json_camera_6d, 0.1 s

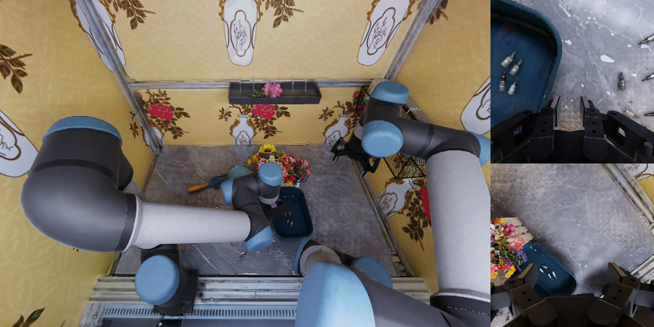R 361 14 712, 3 65 76, 74 50 -45, 85. L 82 211 839, 1 64 77, -92 31 -24, 26. Camera 880, -2 -64 -77
{"right": {"position": [0.361, 0.014, 0.712], "rotation": [0.674, -0.575, 0.464, 0.738, 0.500, -0.453], "gripper": 0.085}, "left": {"position": [0.082, 0.211, 0.839], "rotation": [0.387, 0.706, -0.593, -0.922, 0.305, -0.238], "gripper": 0.026}}

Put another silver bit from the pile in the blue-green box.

{"right": {"position": [0.361, 0.014, 0.712], "rotation": [0.674, -0.575, 0.464, 0.738, 0.500, -0.453], "gripper": 0.085}, "left": {"position": [-0.001, 0.249, 0.835], "rotation": [0.545, 0.640, -0.542, -0.838, 0.426, -0.340], "gripper": 0.025}}
